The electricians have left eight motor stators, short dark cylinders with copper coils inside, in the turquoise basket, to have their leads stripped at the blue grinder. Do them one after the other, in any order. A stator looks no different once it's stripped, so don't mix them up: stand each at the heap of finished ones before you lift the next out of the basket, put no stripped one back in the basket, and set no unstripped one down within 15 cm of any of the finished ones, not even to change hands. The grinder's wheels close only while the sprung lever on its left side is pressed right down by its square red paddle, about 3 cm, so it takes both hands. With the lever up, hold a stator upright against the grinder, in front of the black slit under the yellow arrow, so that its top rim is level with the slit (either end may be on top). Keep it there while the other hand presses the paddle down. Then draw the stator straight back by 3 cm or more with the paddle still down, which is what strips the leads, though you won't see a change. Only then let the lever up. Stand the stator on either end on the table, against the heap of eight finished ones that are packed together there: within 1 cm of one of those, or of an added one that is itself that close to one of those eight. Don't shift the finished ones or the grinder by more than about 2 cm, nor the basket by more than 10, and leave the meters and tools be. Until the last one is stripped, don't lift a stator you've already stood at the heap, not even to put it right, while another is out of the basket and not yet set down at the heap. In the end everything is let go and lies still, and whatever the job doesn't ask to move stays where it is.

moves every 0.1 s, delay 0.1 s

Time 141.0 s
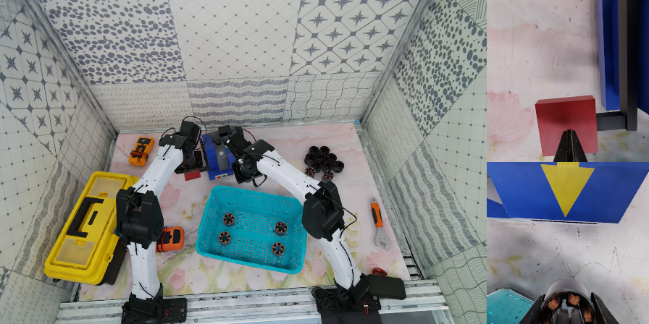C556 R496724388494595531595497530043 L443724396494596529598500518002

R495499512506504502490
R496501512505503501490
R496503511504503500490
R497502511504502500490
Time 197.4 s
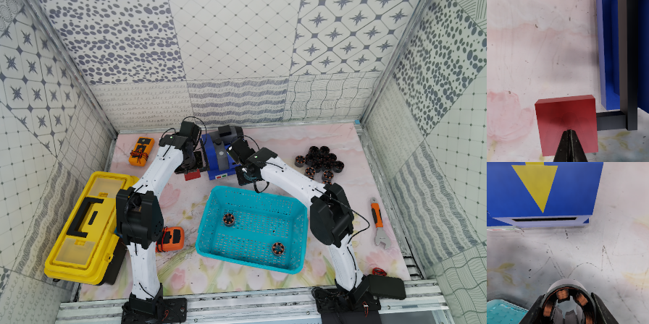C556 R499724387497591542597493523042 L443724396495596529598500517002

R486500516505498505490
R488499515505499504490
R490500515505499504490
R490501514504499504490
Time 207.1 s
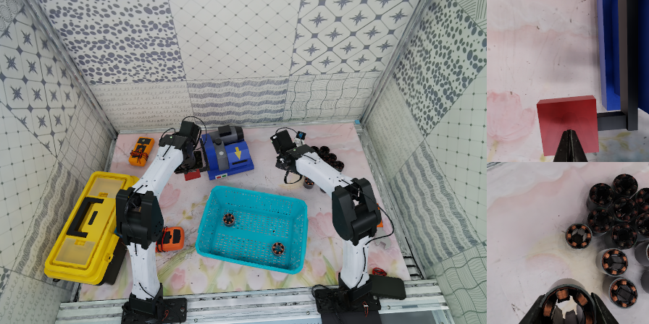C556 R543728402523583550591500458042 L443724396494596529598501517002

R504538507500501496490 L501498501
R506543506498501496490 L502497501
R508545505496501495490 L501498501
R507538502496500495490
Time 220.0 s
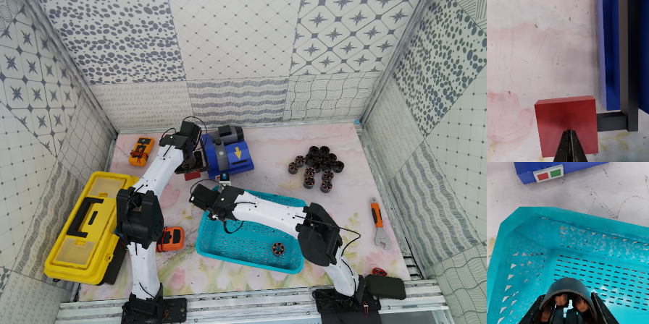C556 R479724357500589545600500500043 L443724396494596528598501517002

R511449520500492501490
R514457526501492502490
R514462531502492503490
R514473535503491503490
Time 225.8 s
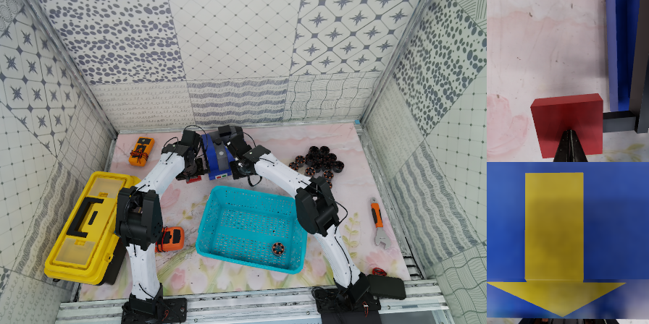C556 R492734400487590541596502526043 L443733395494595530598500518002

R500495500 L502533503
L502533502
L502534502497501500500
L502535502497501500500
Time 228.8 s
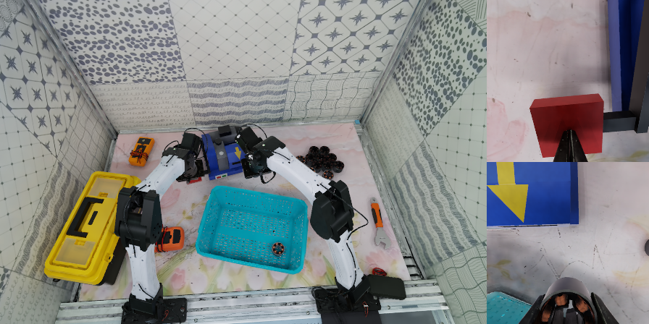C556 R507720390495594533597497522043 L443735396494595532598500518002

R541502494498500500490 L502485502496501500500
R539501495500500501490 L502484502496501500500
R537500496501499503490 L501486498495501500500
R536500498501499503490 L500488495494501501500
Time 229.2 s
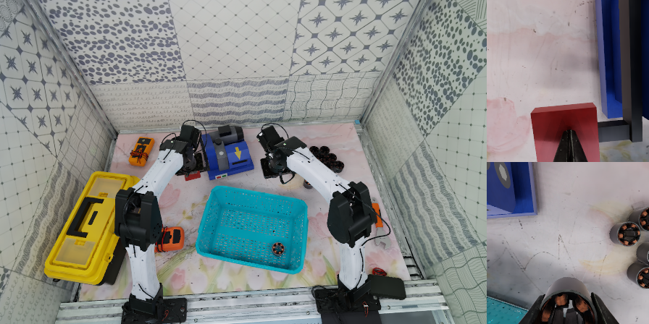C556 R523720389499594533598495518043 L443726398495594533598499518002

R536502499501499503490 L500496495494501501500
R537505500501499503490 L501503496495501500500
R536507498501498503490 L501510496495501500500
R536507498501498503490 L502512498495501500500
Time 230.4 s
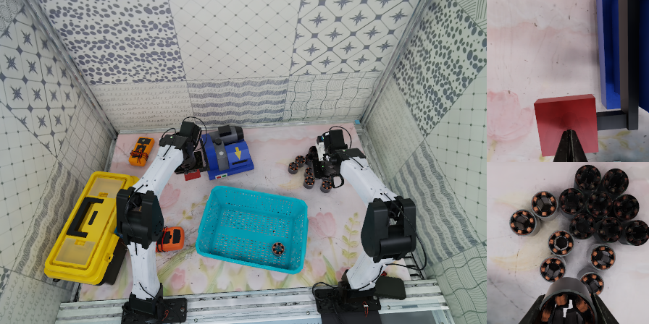C556 R567723390499592540600498509043 L443724396495596528599501517002

R532506499502497504490
R533505499502497504490
R533505500502497504490
R533505501502497505490
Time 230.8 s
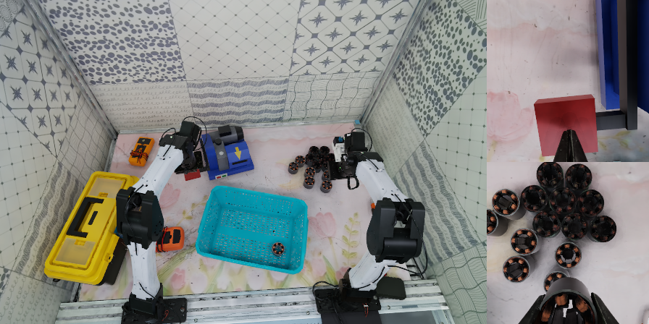C556 R582724390499591542600498506043 L443724396495596528599500517002

R532507501502496505490
R529514502501496505490
R525522504500496505490
R511534508499495505490
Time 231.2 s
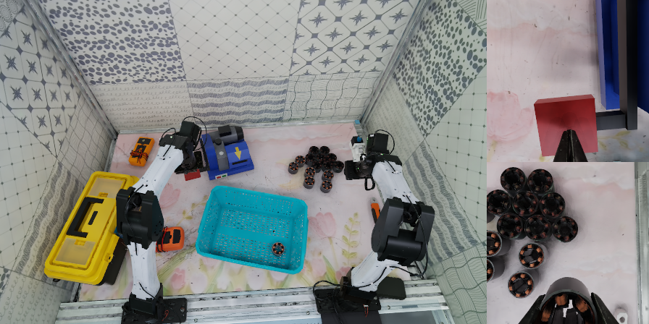C556 R596723390500589546600499504043 L443724396495596528599500517002

R500543510498495506490
R492546510498495506490
R489544510498495506490
R489538511499496505490
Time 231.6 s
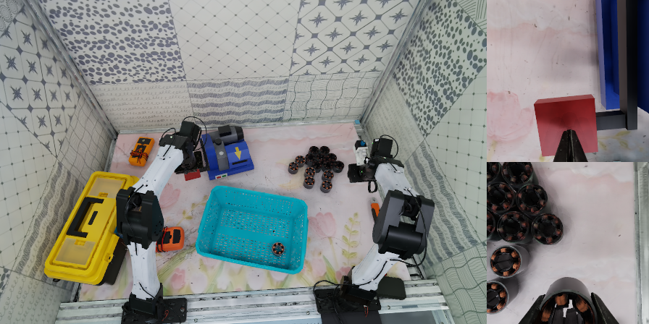C556 R600732391499589545600499504043 L443724396495596528599500517002

R489534512499497504490
R488526509499497504490
R489525508499497505490
R490525507498498505490
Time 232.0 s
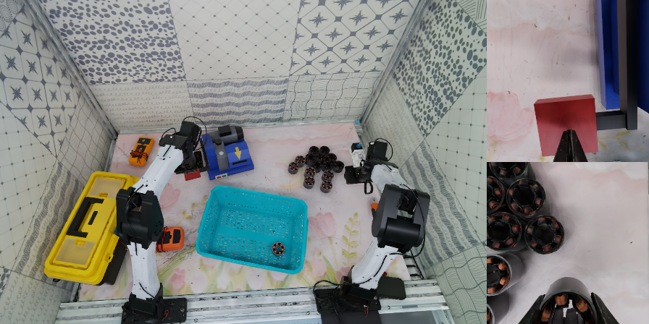C556 R600738394498589546600499505043 L443724396495596528599500517002

R490524506497498505490
R489524506496498505490
R489521507497498505490
R490518508498498505490
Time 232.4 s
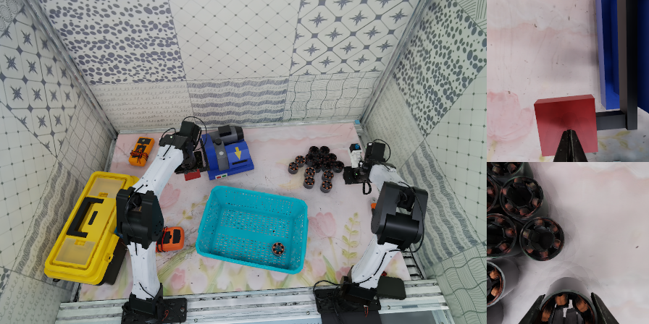C556 R600741395498589546600499506043 L443724396495596528599500517002

R491517510498498505490
R491515512498498505490
R491513511498499505490
R490512510499499505490
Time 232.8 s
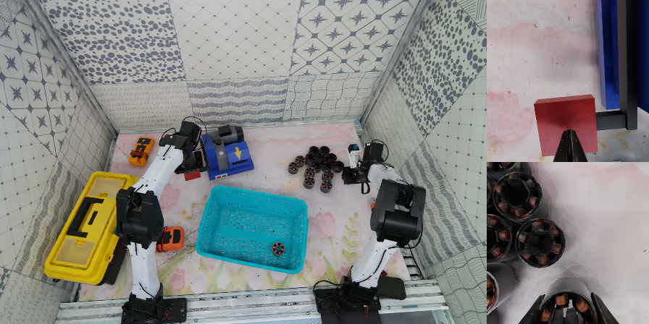C556 R600744397498589545600499506042 L443724396495596528599500517002

R490512509498499504490
R491512508498499504490
R492512507498499504490
R493512505498499504490
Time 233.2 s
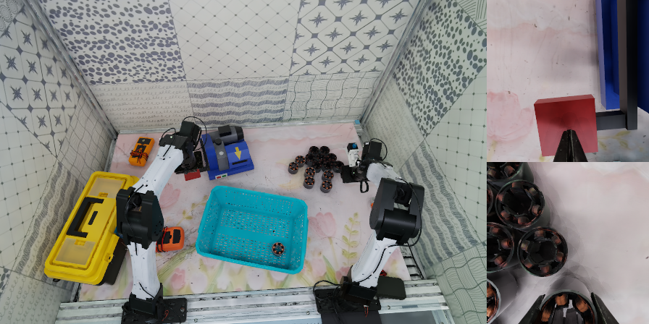C556 R599744398497589546600499507042 L443724396495596528599500517002

R493512504498499504490
R493512504498499504490
R493512504498499504490
R493510503498499504490
R493505502499499504490
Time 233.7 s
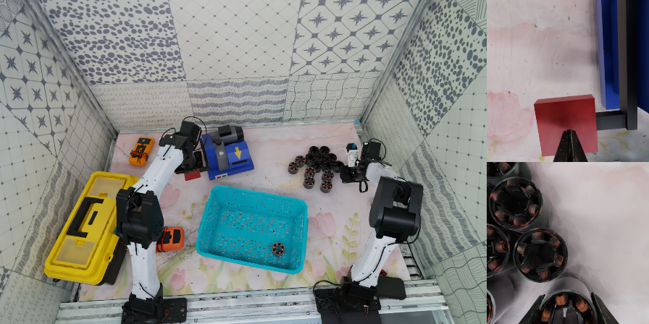C556 R599746399497589545600500506042 L443724396495596528599500517002

R495500502
R496500500
R498502498
R499502498
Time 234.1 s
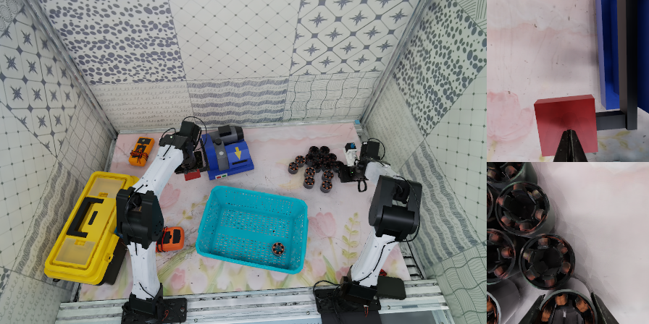C556 R597746400494589545600503507042 L443724396495596528599500517002

R500502498
R500502498
R500501498
hold
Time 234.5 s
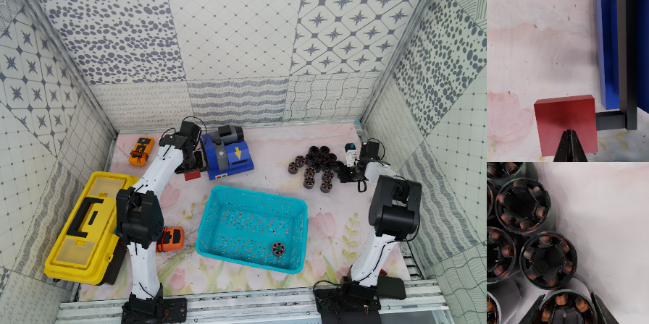C556 R597747400493589545600504507042 L443724396495596528599500517002

hold
hold
R501500500500500499522
R501499500500500499522
R501499500500500499516
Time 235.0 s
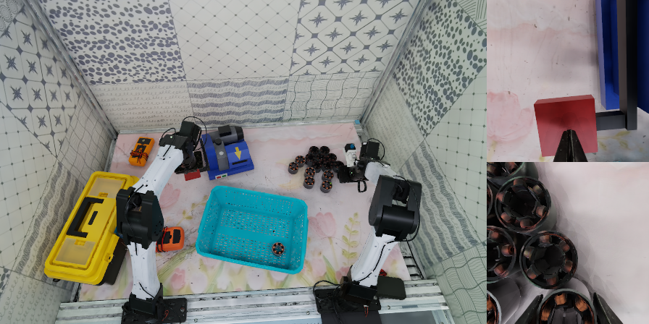C556 R597747399493589544600504507055 L443724396495596528599500517002

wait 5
R501491499
R501482499
R498469497
R495458494
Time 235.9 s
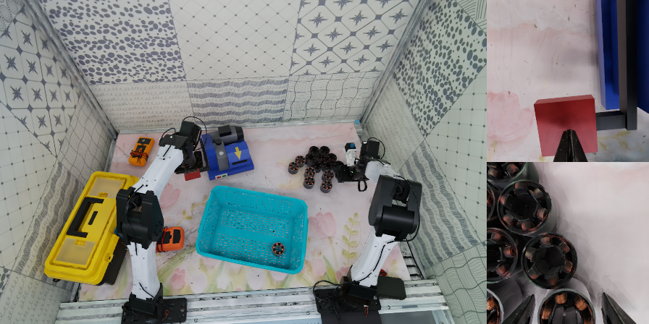C556 R597745400493590544600504507063 L443724396495596528599500517002

R486455486499502500500
R479458479498503500500
R474466473497504500500
R473472469496505500500
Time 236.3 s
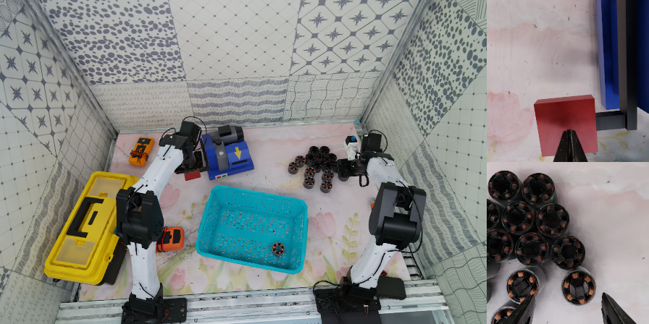C556 R593732398494589546600503508063 L443724396495596528599500517002

R474478465494506501500
R474481465493507501500
R473484465493507501500
R472486464494507500500
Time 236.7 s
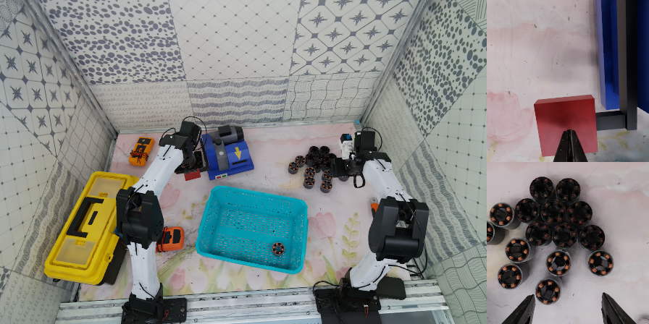C556 R583722391495589546600503506063 L443724396495596528599500517002

R472488463494507500500
R472489463494507500500
R472492464494508500500
R472495464494508499500
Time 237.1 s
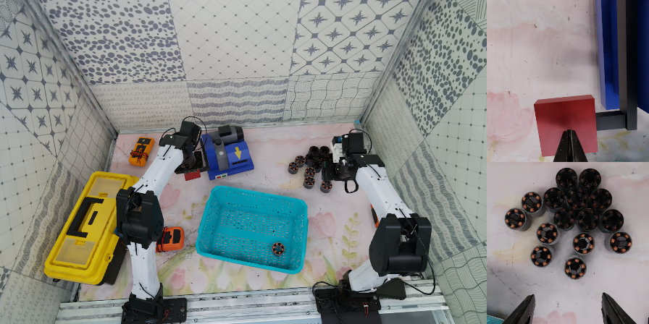C556 R572715383496590544600503503063 L443724396495596528599500517002

R472498464494509499500
R473499465494509499500
R473500466495509499500
R474500466495509498500
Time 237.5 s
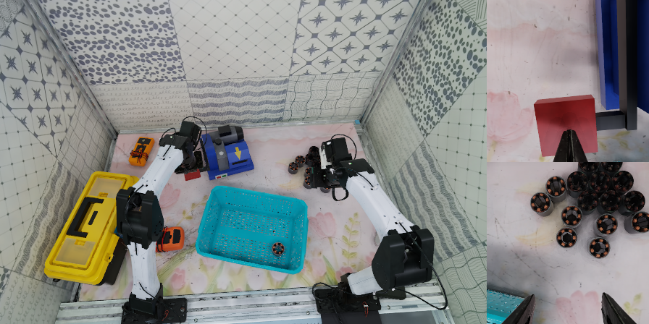C556 R560713374497591541600504500063 L443724396495596528599500517002

R474501466495510498500
R475500467495510498500
R476500468495510497500
R477499469496511497500
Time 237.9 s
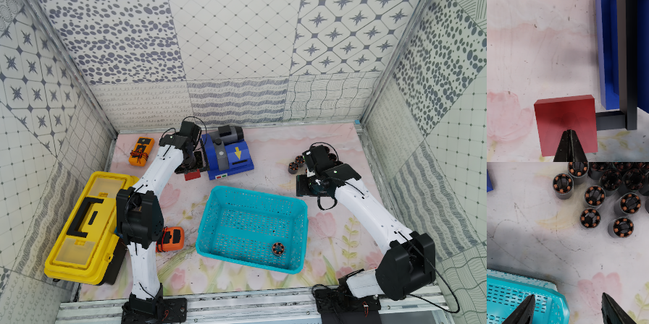C556 R547712365498592538600504498063 L443724396495596528599500517002

R477496470497511497500
R477493473498511498500
R478494473499511498500
R478498473498511497500
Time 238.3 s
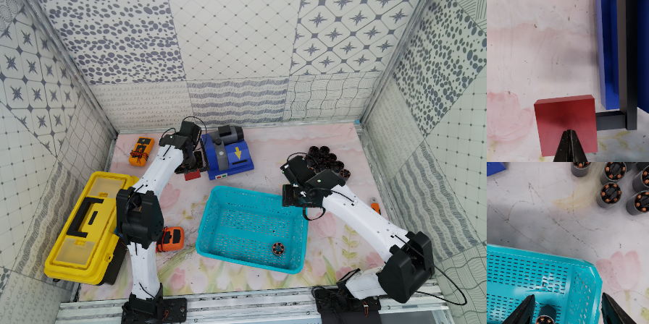C556 R536710355499594535600503494063 L443724396495596528599500517002

R481506471498511496500
R482511470497511496500
R488518469498510495500
R492523469498510495500
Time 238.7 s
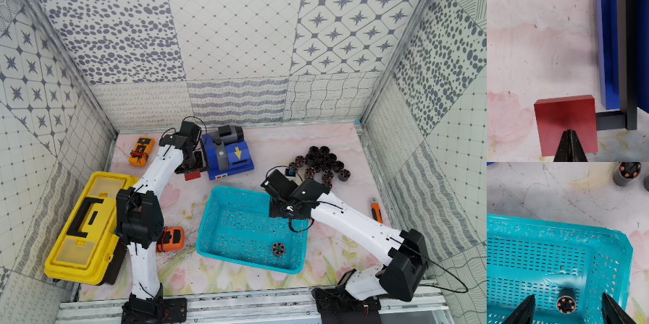C556 R525711345500594534599504490063 L443724396495596528599500517002

R498531469498510495500
R502535470498510495500
R504535474499510495500
R504530480500509496500
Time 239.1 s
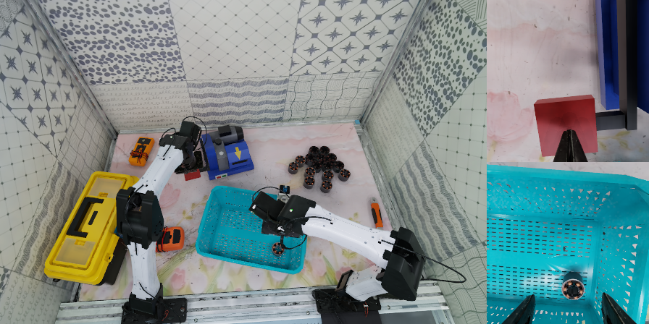C556 R522719334503595530599501485063 L443724396495596528599500517002

R505526485501508497500
R507518492501506497500
R507516494502505497500
R507514494502504496500
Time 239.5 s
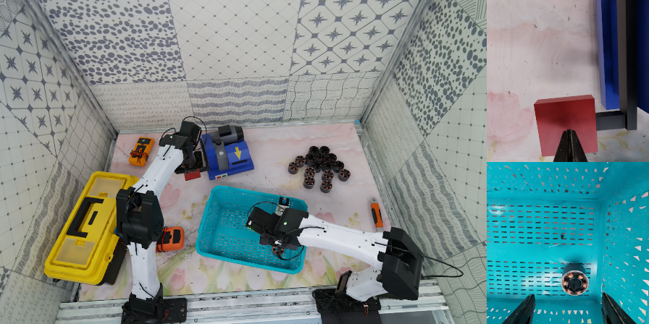C556 R521725329504596529598502481063 L443724396495596528599500517002

R508516493501503496500
R509514494501502495500
R509514495501502495500
R509513495501502495500
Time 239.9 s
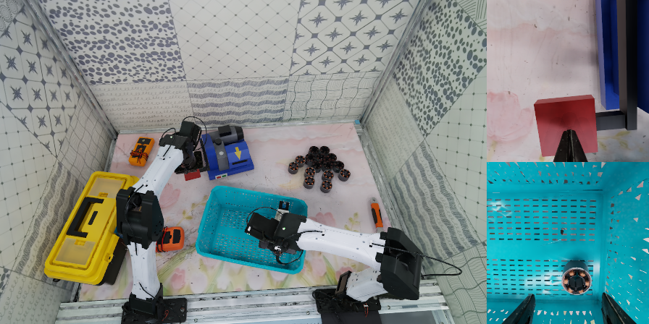C556 R520728327504595529598502479063 L443724396495596528599500517002

R509513495501502495500
R510513495501502495500
R510511497501501495500
R511509498501501495500
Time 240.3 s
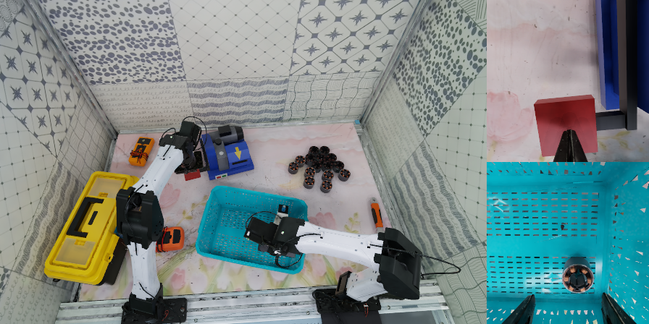C556 R519730325503596529598503479063 L443724396495596528599500517002

R511507500502501495500
R511507500501501494500
R512506500501501494500
R512506501501501494500
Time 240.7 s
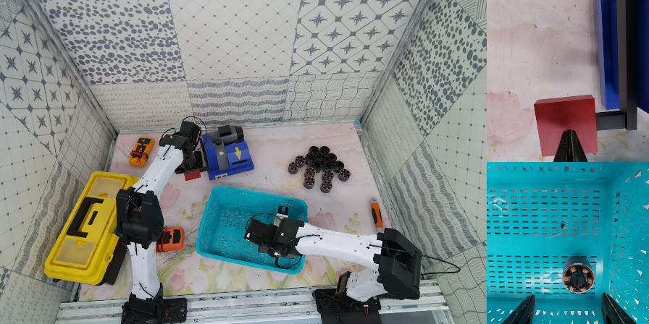C556 R519731324503595530598503479063 L443724396495596528599500517002

R511505500501501495500
R508503500501501496500
R506501500
R504501499
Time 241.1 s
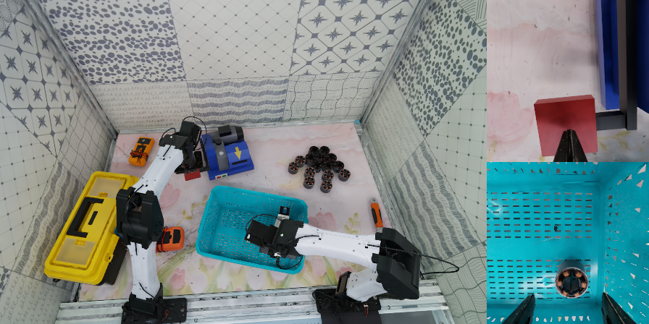C556 R521732325507595531598500478063 L443724396495596528599500517002

R502501499
hold
hold
hold
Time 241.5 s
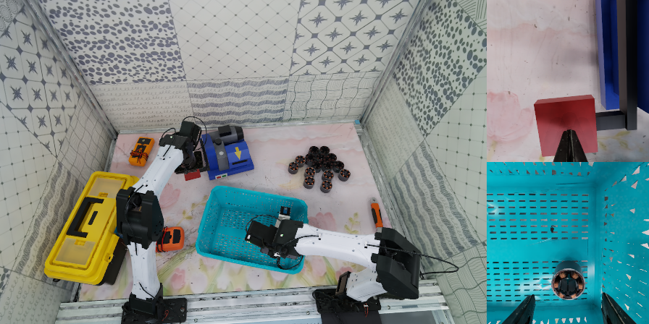C556 R522732325508595531598499478063 L443724396495596528599500517002

hold
R500511500500500500491
R500520499500500499491
R499525500501500499495
R496517502
R493512504503500504500
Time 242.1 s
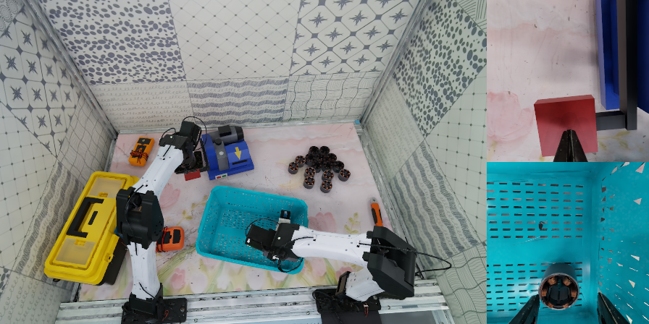C556 R525738323513595530597494478055 L443724396495596528599500517002

R492510505503500505500
R493511504502500504500
R494511503501500503500
R496511503
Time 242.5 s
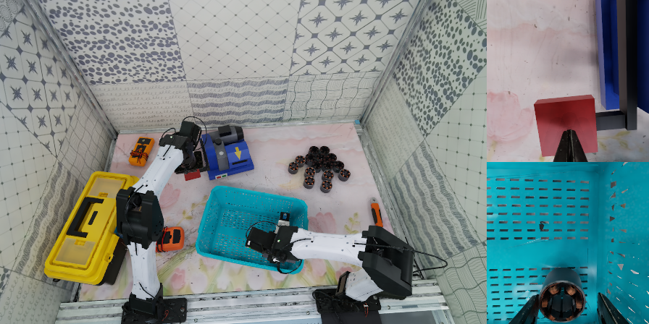C556 R524742324511594531597496478055 L443724396495596528599500517002

R495510503
R495509503
R495509503
R495506503
